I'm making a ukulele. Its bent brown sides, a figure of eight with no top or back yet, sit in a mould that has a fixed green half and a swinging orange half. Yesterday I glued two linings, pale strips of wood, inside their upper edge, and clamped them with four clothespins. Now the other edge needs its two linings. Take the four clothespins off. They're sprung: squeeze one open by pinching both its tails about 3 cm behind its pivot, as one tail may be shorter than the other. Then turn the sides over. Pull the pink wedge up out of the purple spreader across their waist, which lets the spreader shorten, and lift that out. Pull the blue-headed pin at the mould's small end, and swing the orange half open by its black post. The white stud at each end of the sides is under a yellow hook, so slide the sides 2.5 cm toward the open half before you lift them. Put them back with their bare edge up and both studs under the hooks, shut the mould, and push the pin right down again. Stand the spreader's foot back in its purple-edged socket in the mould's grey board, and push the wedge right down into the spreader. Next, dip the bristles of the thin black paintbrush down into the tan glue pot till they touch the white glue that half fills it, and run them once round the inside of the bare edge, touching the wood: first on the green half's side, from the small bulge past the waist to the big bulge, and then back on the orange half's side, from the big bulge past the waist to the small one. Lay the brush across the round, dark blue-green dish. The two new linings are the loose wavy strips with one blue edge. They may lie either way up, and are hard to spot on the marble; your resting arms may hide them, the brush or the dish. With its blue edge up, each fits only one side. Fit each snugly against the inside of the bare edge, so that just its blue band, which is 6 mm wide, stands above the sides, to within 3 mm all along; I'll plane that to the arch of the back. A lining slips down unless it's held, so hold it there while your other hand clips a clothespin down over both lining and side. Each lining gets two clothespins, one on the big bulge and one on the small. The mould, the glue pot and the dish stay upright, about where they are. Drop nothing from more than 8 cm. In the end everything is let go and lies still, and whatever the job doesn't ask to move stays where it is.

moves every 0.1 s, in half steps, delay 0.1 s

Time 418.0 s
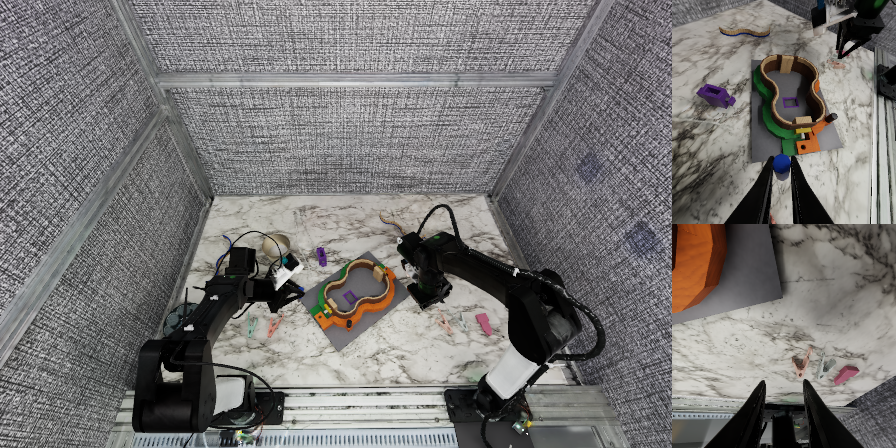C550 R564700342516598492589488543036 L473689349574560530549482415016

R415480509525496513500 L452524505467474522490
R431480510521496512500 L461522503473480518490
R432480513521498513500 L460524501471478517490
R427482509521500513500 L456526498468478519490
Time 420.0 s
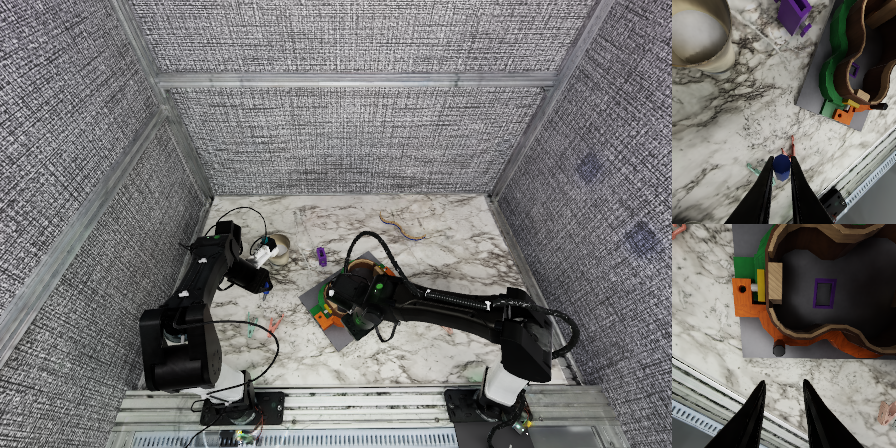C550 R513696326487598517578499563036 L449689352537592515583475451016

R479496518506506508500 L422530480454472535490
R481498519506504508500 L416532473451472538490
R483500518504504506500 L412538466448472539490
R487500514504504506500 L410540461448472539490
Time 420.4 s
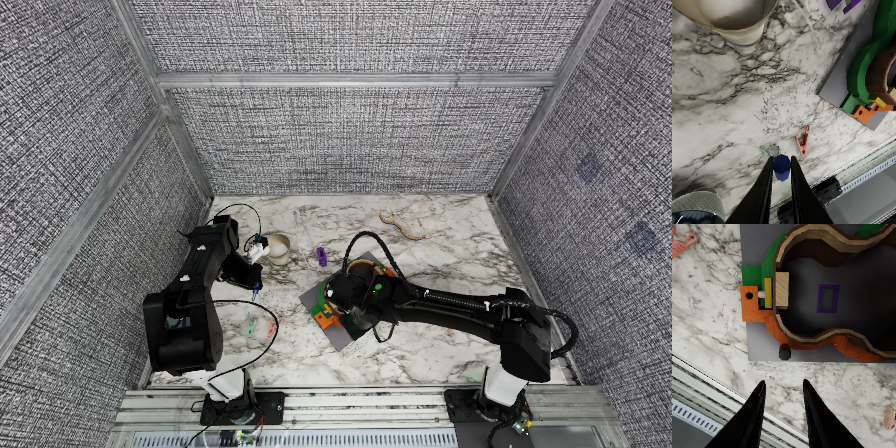C550 R511696327485597518578501562036 L439692353523597503591480464016

R492500512 L409546458448474541490
R497498509 L409552458448476541490
R500498506 L419562459453480539490
L429564461459484534490
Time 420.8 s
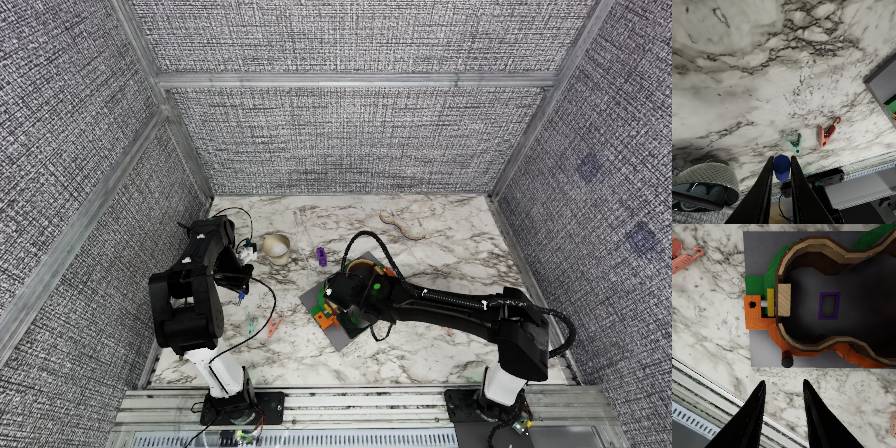C550 R510696328483597519579502561036 L428698351508599485597489478016

L441560463464488530490
L450552468470490526490
L460548474476492521490
L469544474479494518490
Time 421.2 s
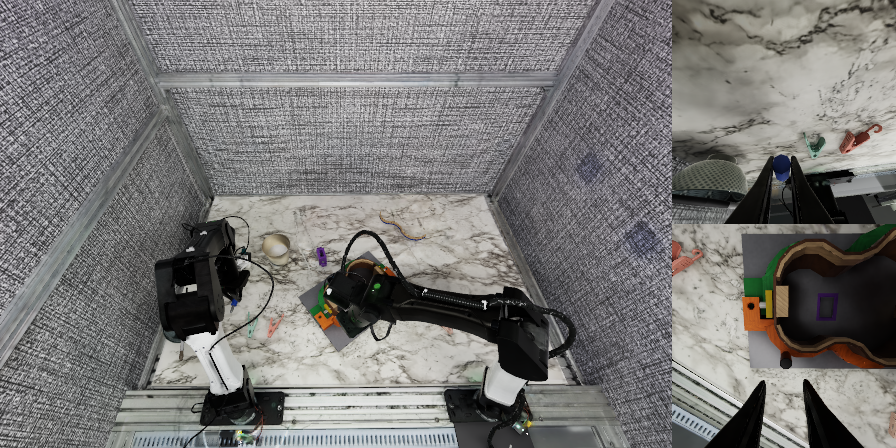C550 R510696328483597520579501561036 L423705349500597475598495482016

L474540476482494515490
L479534474483496511490
L483534471484496509490
L483534469484496509490
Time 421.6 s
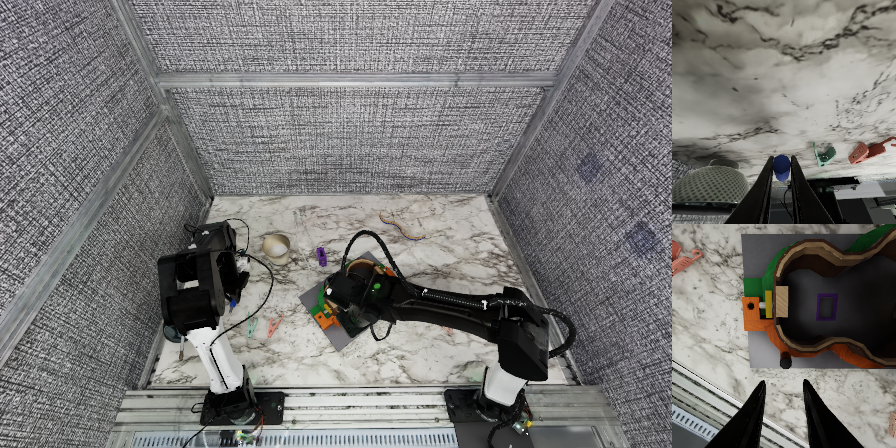C550 R510696328483597520579501561036 L421708350498597475599498483016

L484538467482496509490
L486540468482496509490
L486536468482496509490
L486528468484496509490
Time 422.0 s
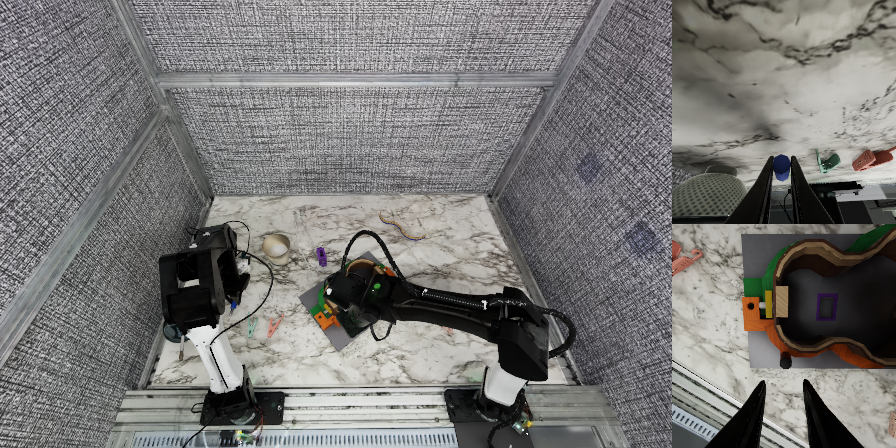C550 R510696328483597520579501561036 L421711350498597475599498484016

L485522470484498509490
L486520468485498507490
L486518468483498507490
L488518466483498507490
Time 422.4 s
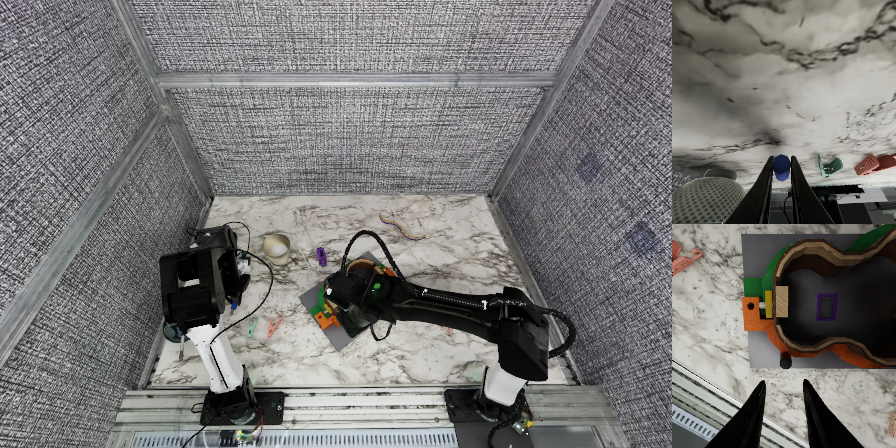C550 R510696328483597520579501561036 L421712350497597475599499484016

L489514471485498507490
L493508477488498504490
L496500486493498502490
L499498491
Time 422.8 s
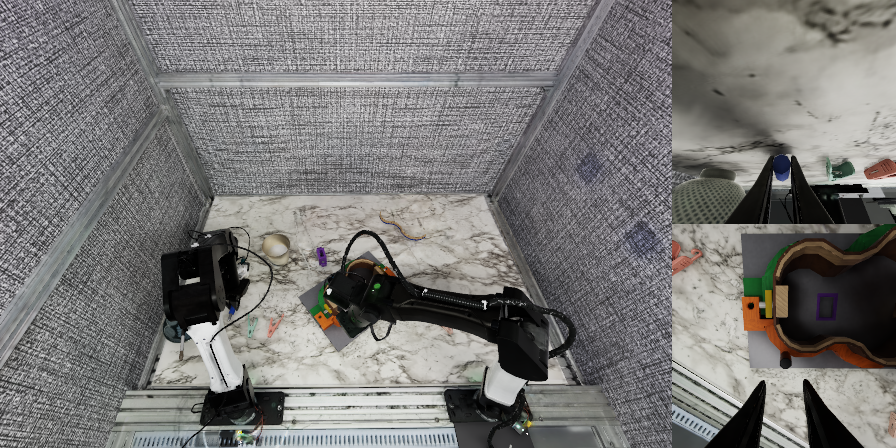C550 R510696328484597519579501561036 L419714347495595469599501485016

L502498494
hold
hold
hold
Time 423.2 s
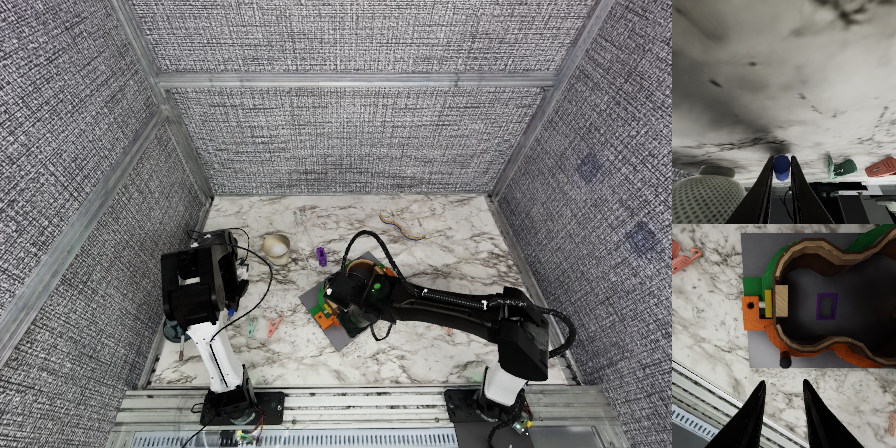C550 R510696328484597519579501561036 L419713346495595468599500485016

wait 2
R495528509
R490556518501502498500
R490556518
R495562513
R499556510
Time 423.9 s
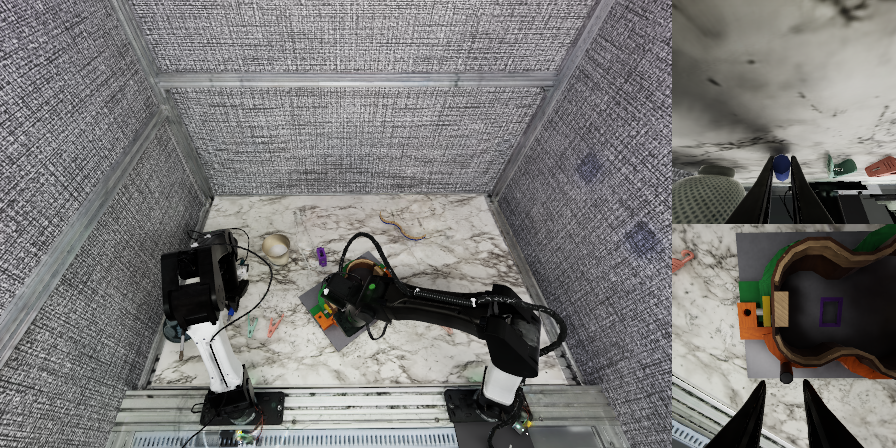C550 R508701330484597519580501560036 L419713346495594468599500485016

R499540508
R502532505
R504522501
R506518500
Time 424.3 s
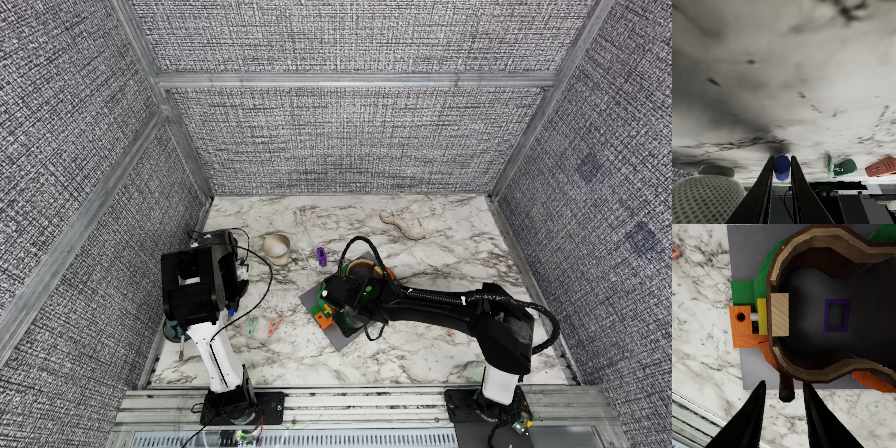C550 R507704331483597520580501560036 L419713346495594468599500485016

R507520498
R509520499
R509518499499498497495
R506512500499498497495
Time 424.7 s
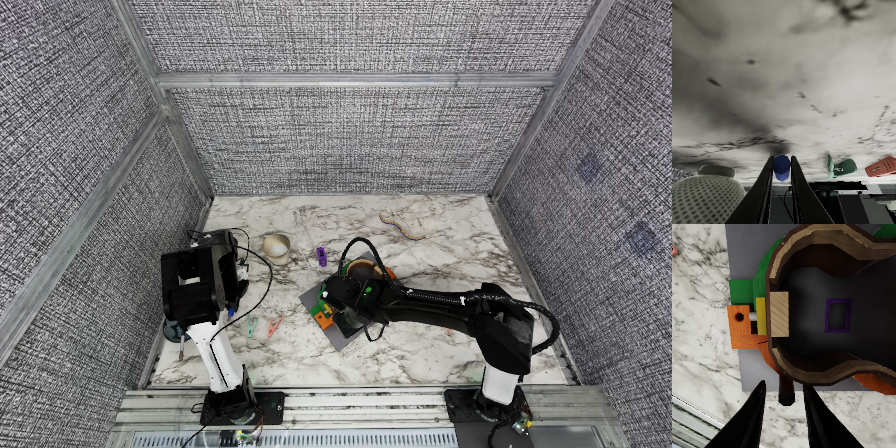C550 R508706331484597520580501560034 L419713346495594468599500485016

R502504501500498500491
R497500501500498500491
R498500499500498500491
R501500498500500500491
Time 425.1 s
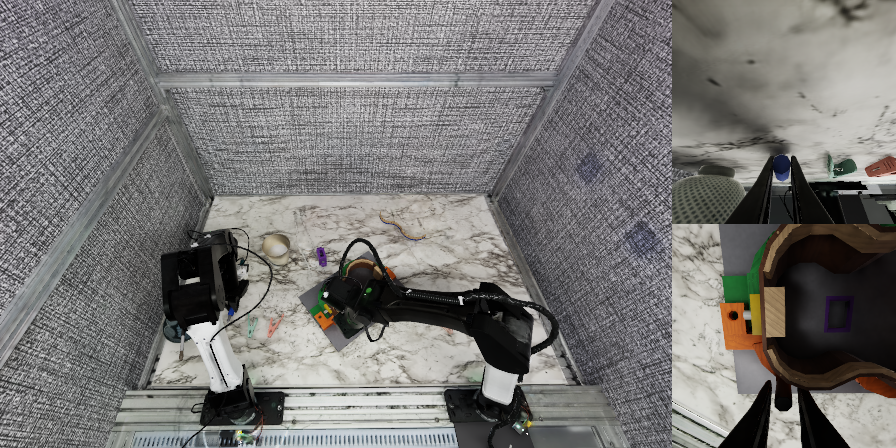C550 R508706331484597520580501560022 L419713346495594468599500485016

R499500497500500500491
R499500497500500500491
R500500500500500500493
R500500500500500500495
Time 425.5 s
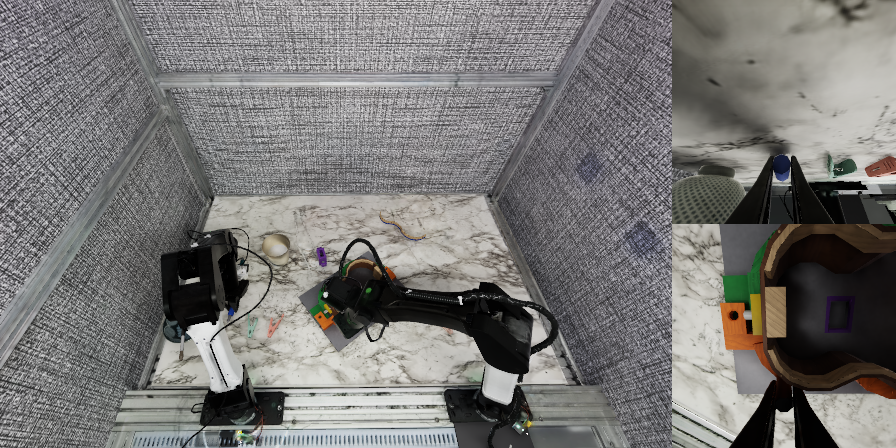C550 R508706331484597520580501560015 L419713346495594468599500485016

R501500498500500500495
R525500483500486500506
R551500469500470500500
R576502458499458497500
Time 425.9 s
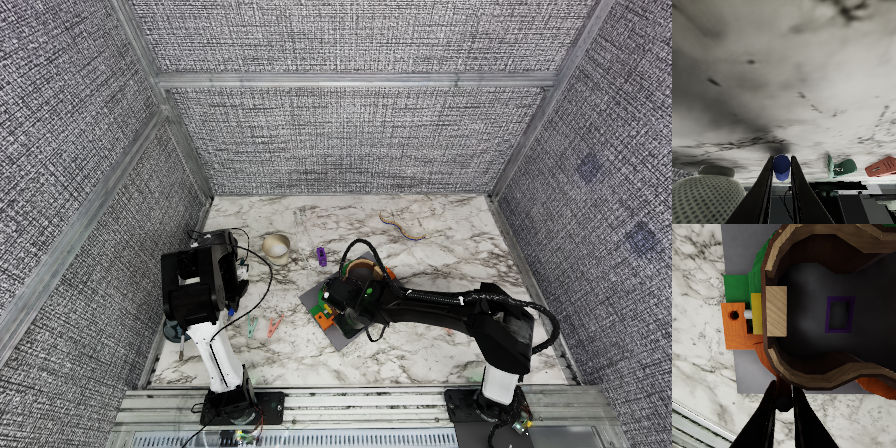C550 R510706330482596520577501564015 L419713346495594468599500485016

R585500457499452497500
R588500465497450497500
R593500469497450497500
R589500476499452497500
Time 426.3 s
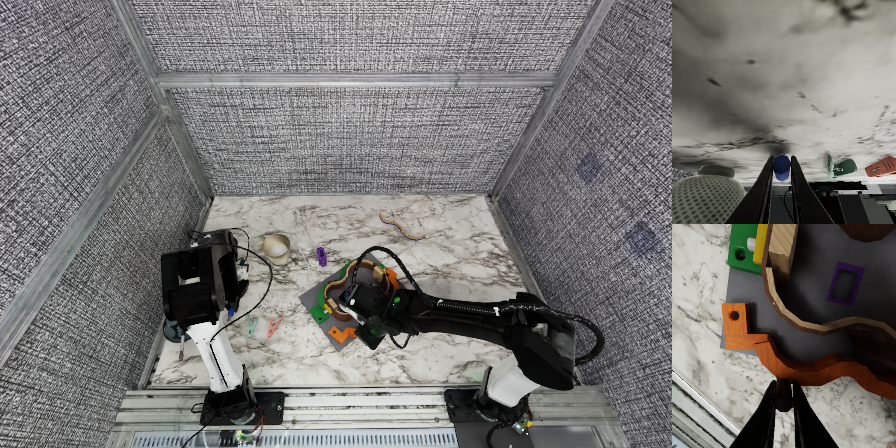C550 R523706324478596515559501581015 L419713346495594468599500485016

R582500482499456497500
R570500488499464496500
R549500493499476496500
R542500495499480496500
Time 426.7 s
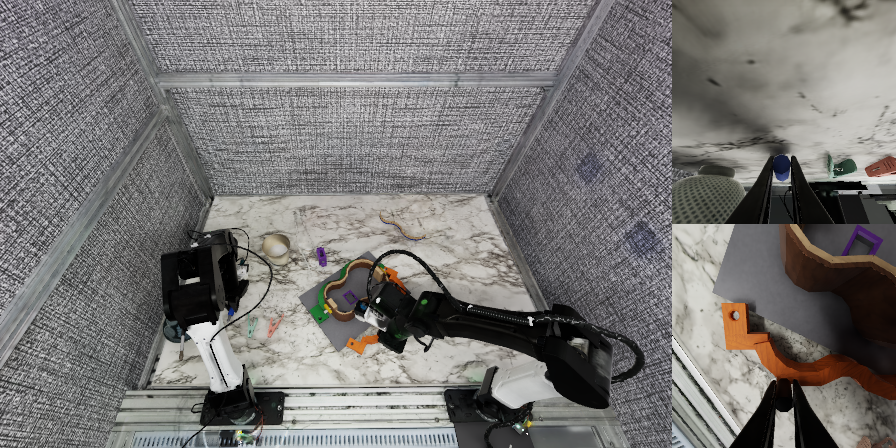C550 R533706322476596511543501591015 L419713346495594468599500485016

R539500497499482496500
R541500497499482497500
R537500498499484497500
R534500499499486497500
